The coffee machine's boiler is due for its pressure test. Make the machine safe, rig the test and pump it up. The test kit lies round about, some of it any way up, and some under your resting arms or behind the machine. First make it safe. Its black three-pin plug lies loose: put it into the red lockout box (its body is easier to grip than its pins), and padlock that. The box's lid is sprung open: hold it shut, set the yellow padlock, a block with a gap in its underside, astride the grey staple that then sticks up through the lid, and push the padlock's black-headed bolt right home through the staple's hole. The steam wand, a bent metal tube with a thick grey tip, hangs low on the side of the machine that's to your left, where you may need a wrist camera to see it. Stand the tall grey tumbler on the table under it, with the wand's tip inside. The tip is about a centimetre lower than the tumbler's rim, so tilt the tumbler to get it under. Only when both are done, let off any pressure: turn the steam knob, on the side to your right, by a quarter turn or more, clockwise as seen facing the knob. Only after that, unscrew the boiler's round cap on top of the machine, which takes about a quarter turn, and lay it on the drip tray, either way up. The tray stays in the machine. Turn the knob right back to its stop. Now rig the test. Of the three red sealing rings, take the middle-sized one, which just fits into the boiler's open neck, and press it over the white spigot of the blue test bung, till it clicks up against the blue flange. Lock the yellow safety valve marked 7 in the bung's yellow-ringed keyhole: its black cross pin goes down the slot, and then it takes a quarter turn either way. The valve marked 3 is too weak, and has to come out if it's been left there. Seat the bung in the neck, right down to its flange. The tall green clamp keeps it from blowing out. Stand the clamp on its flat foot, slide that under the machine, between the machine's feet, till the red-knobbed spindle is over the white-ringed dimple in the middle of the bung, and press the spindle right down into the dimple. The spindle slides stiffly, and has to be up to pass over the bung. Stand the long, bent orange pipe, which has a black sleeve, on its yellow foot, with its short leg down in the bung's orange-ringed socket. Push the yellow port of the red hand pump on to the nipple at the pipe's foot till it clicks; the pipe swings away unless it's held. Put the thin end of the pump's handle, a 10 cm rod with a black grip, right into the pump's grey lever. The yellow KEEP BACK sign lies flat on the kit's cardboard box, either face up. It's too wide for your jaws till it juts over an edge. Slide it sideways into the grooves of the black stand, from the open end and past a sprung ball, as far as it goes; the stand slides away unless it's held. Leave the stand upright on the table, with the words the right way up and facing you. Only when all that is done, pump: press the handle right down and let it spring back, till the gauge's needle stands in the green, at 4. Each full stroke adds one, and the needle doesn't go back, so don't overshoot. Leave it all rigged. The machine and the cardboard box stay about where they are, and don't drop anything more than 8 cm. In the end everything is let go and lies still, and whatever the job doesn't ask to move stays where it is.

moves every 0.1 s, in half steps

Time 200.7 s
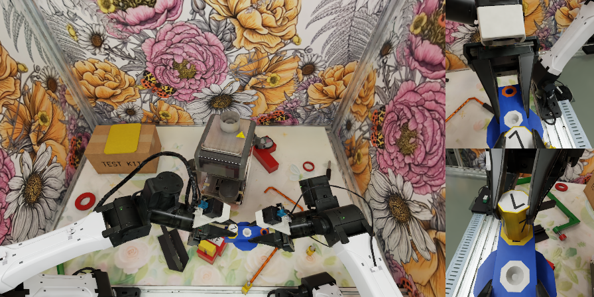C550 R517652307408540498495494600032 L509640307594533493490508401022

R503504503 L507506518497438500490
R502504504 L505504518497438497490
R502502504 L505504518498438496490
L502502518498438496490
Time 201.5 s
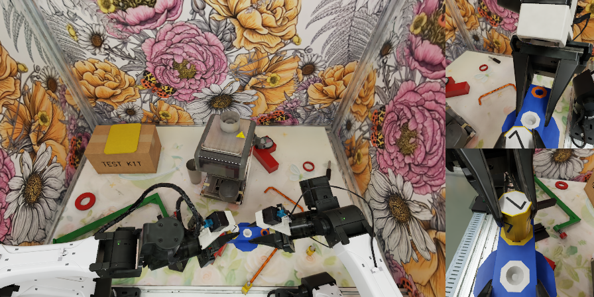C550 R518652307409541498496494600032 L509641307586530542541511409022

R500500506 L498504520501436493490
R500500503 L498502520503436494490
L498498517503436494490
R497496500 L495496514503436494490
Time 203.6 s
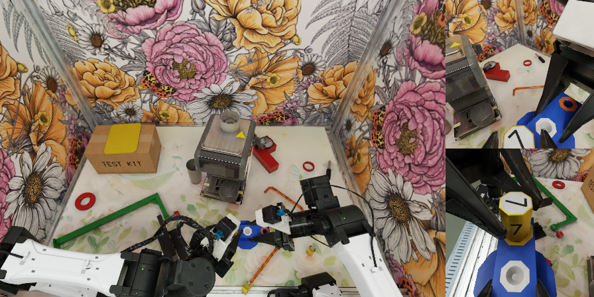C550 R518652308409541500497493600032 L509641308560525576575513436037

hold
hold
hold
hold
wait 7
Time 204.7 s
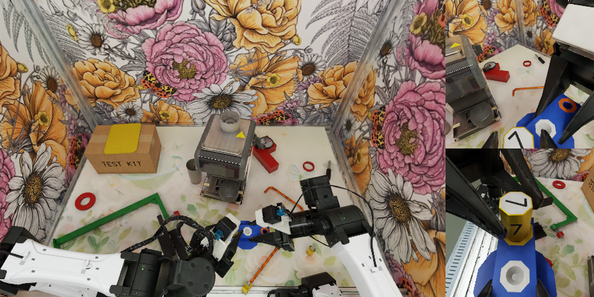C550 R518652308409541500497493600032 L509641308560525576576512436037

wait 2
L484494479
L469488460
L451480450
L435472455
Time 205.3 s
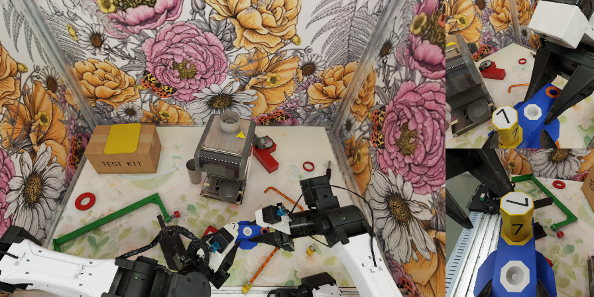C550 R518652308409541500497494600032 L507640302563526573573513433037

L426464501498498496500
L424464541498502496500
L440478548
R496480524500512500490 L453496549502508504500
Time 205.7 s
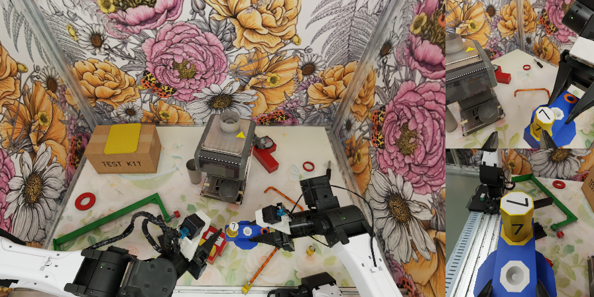C550 R518652308409541500497494600032 L496632306564522573574506433037

R491462547499524499490 L471510544502514510500
R490456554501526499490 L480518541502514510500
R486440570504532498490 L478508546500518506500
R485434580504538498490 L480502547500522500500
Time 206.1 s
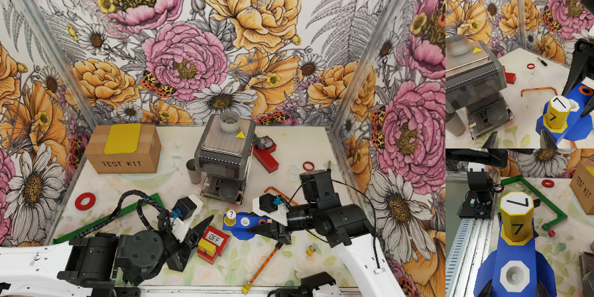C550 R516648313409542507506497600032 L492632314566524572572508431037

R487440574504536498490 L483504544500520500500
R488436582506540500490 L488506541500522500500
R489432587507544498490 L494508541500526500500
R489434581508538500490 L495510537500524500500
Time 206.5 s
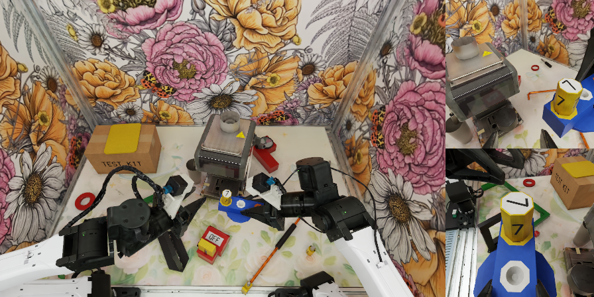C550 R513641322412544519522501598032 L486632327568524569570507429037

R490426585511542500490 L495508537499524499500
R492426592510546501490 L496504535500528497500
R493426582513540501490 L495504534500524497500
R493420588514544503490 L498508534500524497500
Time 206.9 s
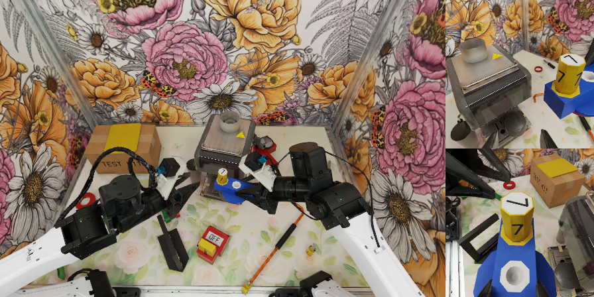C550 R511635332417547531537504593032 L483632336572524565566506425037

R493420593513546501490 L502512535500528497500
R493420593516546501490 L499512541500524497500
R496422596517548502490 L497510550498526496500
R501426595517548502490 L497506552500528494500
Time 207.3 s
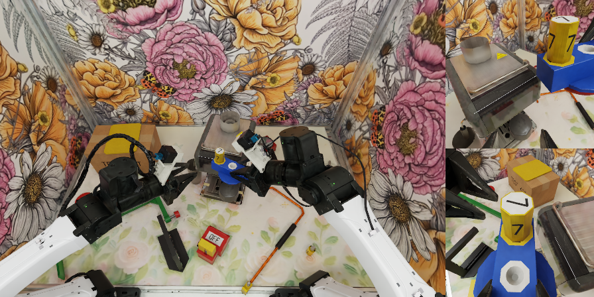C550 R508629342425550543552504585032 L480635347576526560562504421037

R501428595516546504490 L494498558501528493500
R502430596518546504490 L495486557505530491500
R505436593518546504490 L498476557507532490500
R505440590520544505490 L497474558508530489500
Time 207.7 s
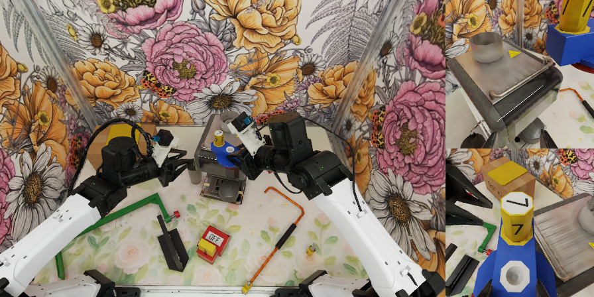C550 R507626353434552554565503576032 L476638360580526554556500417037

R506442595521544507490 L497482561507530490500
R506444600521544507490 L497488561508528491500
R508444590523540508490 L500488550507526493500
R508444596524542509490 L501492551507524493500
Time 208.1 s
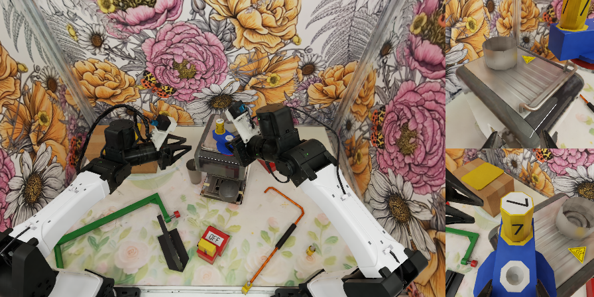C550 R506627363444554563576503565032 L474639373585524547548498412037

R508446602524546509490 L503496555507524493500
R507440588527538509490 L504494542506518494500
R507440588526540508490 L502504549504518496500
R510438585526544508490 L502504552504518496500
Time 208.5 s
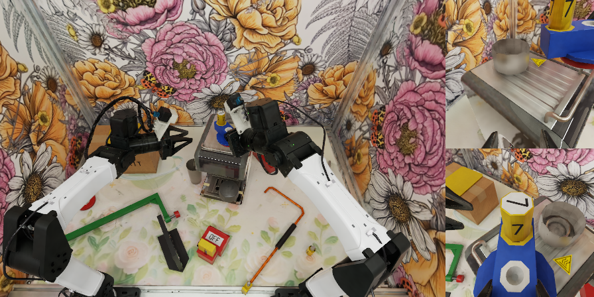C550 R506628373454555570584502554032 L475641382589522541542498409037

R509434580526542508490 L501504559506518494500
R512440589523550508490 L499506535503514494500
R515444594521556507490 L502500507501510496500
R518444600520564505490 L503488491503508497500
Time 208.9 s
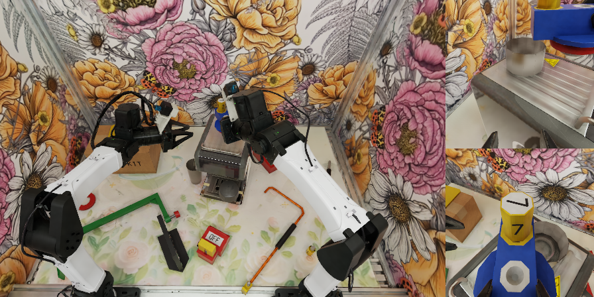C550 R504626384467553578592502538032 L474644389590521537539497408037

R522454593514568503490 L503484491506506497500
R528460566513556501490 L501486493503506497500
R534468554513552501490 L501486493503506497500
R538476544511548500490 L500488494
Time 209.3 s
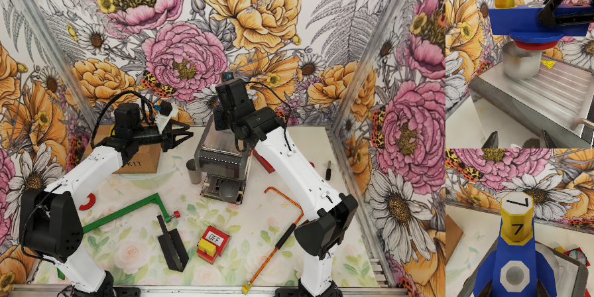C550 R504626394483554582598502519032 L475642389591520535536498407037

R532470539514540500490 L500492497
R528478535514534500490
R526484528513530498490
R523478525514526500490
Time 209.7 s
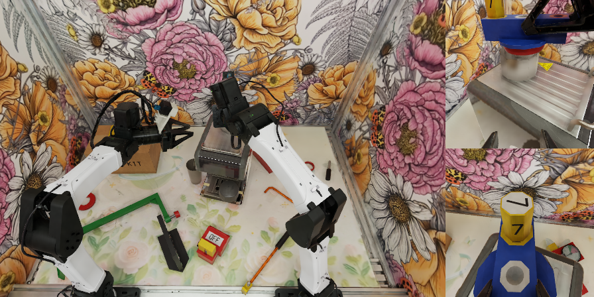C550 R505629397492556583600501509032 L475642388592519534535498406037

R520476522517522500490
R520476517517518500490
R520480517518518501490
R519478515520516500490
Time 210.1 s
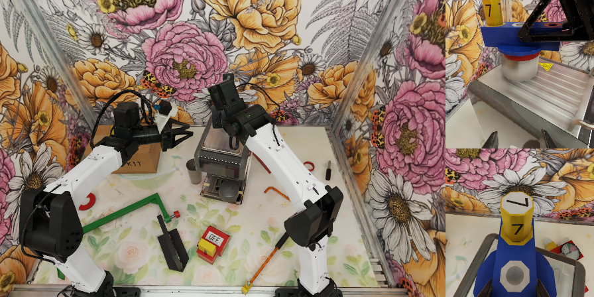C550 R505631398494555583600501506032 L475642388592519535535498407037

R519480512518514501490
R519482510516514498490
R519480510514512500490
R520480511513512498490
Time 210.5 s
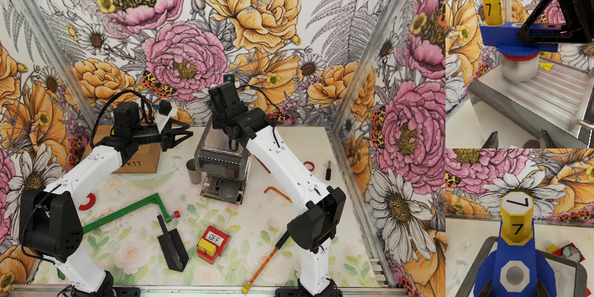C550 R505631398494553584600502505032 L475642388592519535535498407037

R519480510511512497490
R519480510511512497490
R520480508511512497490
R519480510511512497490
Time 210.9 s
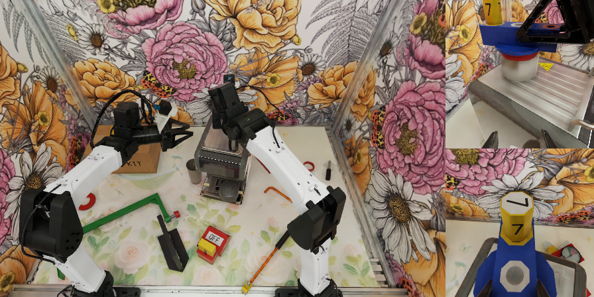C550 R505631399496552585600502504032 L475642388592519535535498407037

R516480507508510497490
R513480504507508498490
R509482503506504500490
R504484501504502501490
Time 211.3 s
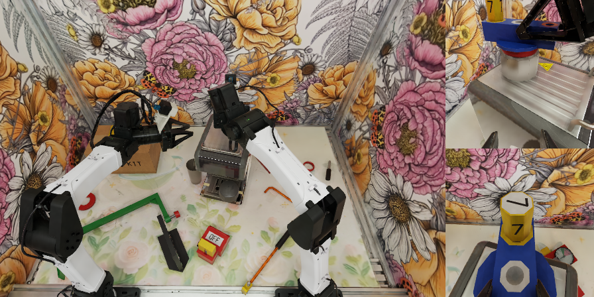C550 R507631399500551586600499500032 L475642388592519535535498407037

R501484501
R500484500
R499486501
R499492501
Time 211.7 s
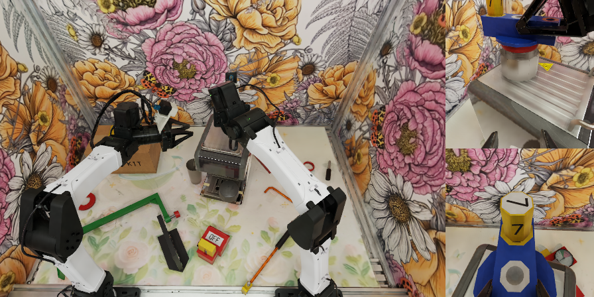C550 R507629400500550587600500500032 L475642388592519535535498407037

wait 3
R499506499
R497512497
R496514496
R497514497
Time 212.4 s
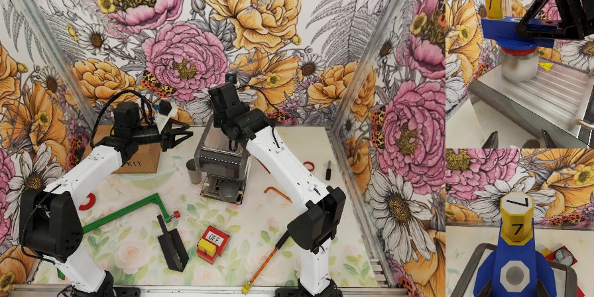C550 R507631400500550586600500500032 L475642388592519534535498407037

R498504496
R497496497
R498496496
R498496496
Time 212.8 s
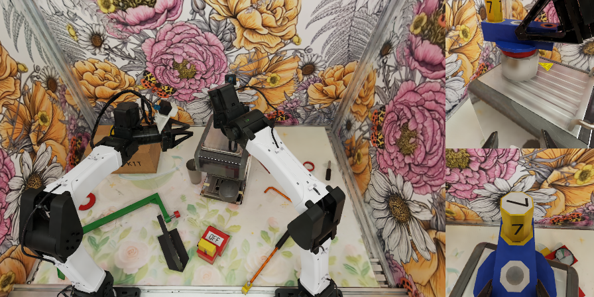C550 R507631400500550586600500500032 L475642388592519535536498407037

R497496494
R498496496
R498496496
hold
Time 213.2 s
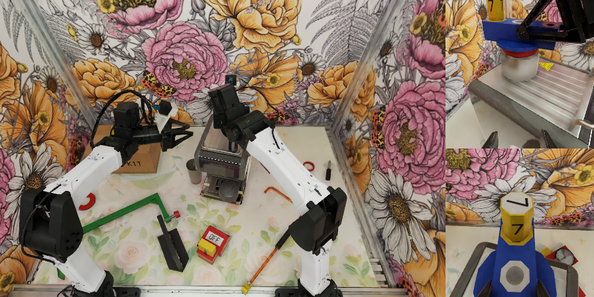C550 R507631399500550587600500500032 L475642388592519535536498407037

hold
hold
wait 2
R499508501
R500514500
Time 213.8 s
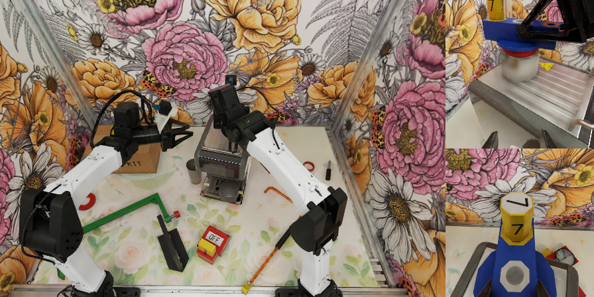C550 R507631399500550587600500500032 L475642388592519535536498407037

R499516499
R497514500
R499512501
R500512503
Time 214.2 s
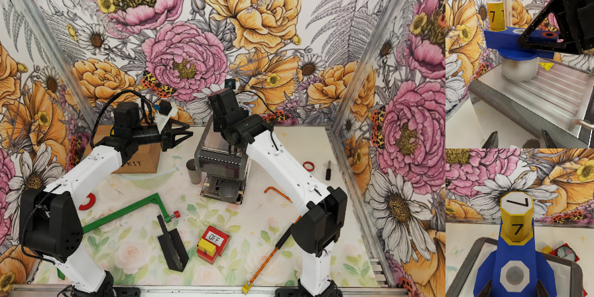C550 R507634399500550587600500500032 L475642388592519535536498407037

R501506501
hold
hold
hold
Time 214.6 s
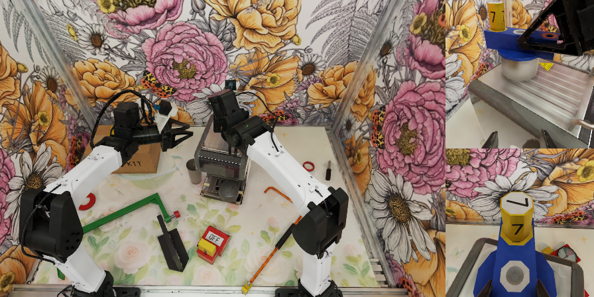C550 R507634399499549587600501500032 L475642388592519535536498407037

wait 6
R500502500500500500518
R500502500500500500518
R500502500500500500517
R501512499
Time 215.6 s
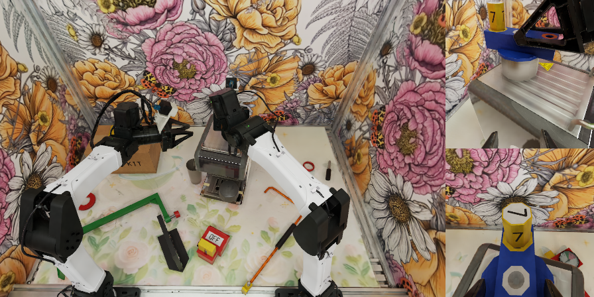C550 R507632399498547588600503500049 L475642388592519535536498407037

R501520499494500494500
R501522499494500494500
R501518499494500494500
R501516499496500496500
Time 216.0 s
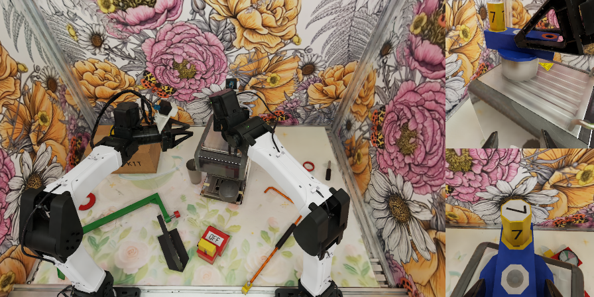C550 R507633399499547588600502500049 L475642388592519535536498407037

R501512499496500496500
R501512499
R500510500
R499508501
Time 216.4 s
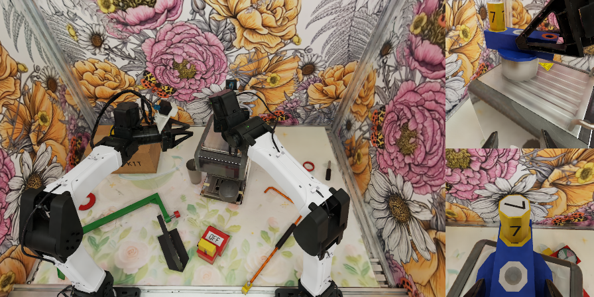C550 R507634399499548588600501500049 L475642388592519535536498407037

R499506501
R499504501
R497504503
R497504503
R497502503
R497502503
R497502503
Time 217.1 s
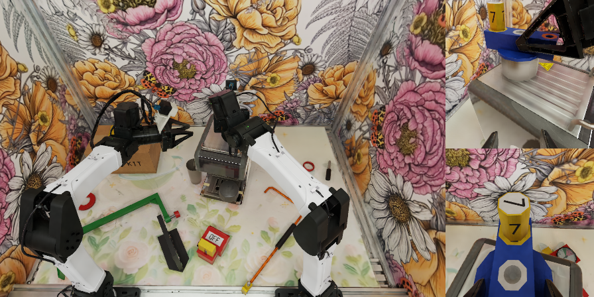C550 R507634399500549587600501500049 L475642388592519535536498407037

hold
hold
R500496500
R500494500
R500494500
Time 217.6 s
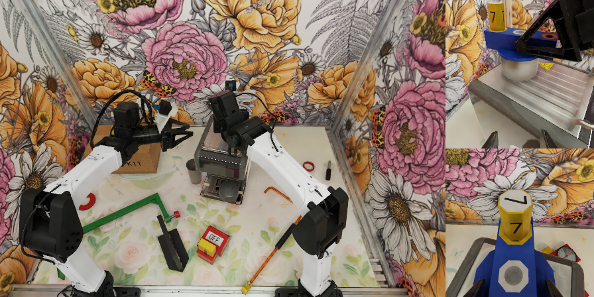C550 R507635399500549587600501500049 L475642388592519535536498407037

R500482483 L484514493496498507513
R499472466 L470528485493498516513
R500462445 L456538477491498521507
R504450426 L450540471491498524500
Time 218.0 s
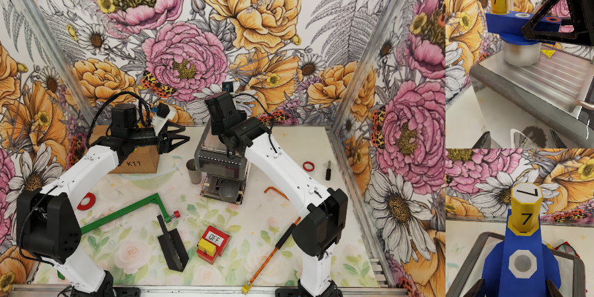C550 R505634396500551586600498501049 L470645387590526535537497407049

R515436426504498504500 L446548464488498527500
R526428433509496505500 L441556460486498531500
R527436443510492507500 L440560459485500533500
R529448453510486504500 L437564456482500536500
